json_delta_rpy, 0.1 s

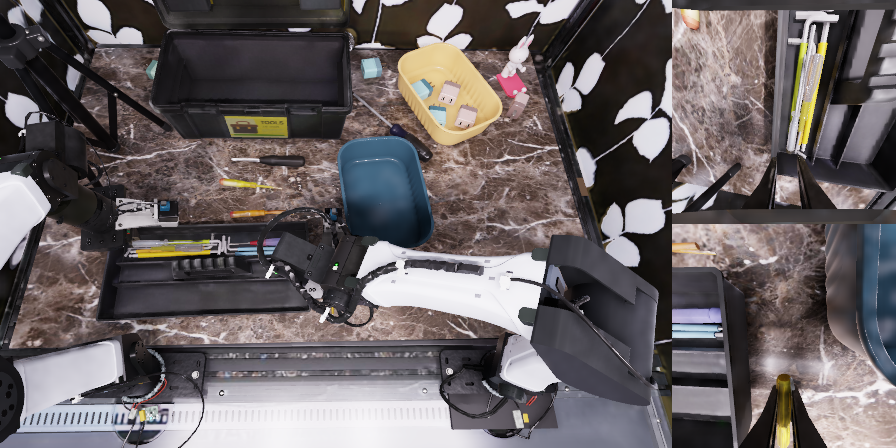R 168 -14 34, 30 5 -95, 4 -100 -4, 14. L 239 343 76, 12 -4 -99, -99 -13 -12, 21. Camera 0 0 700, 38 -3 -93, -1 -100 3

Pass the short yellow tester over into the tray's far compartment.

{"right": {"position": {"x": 0.8, "y": -1.4, "z": 6.7}, "rotation": {"roll": 2.2, "pitch": -1.1, "yaw": 1.5}, "grip": 0.00}, "left": {"position": {"x": 0.4, "y": -10.5, "z": 8.6}, "rotation": {"roll": -2.4, "pitch": -2.7, "yaw": 2.3}, "grip": 0.59}}
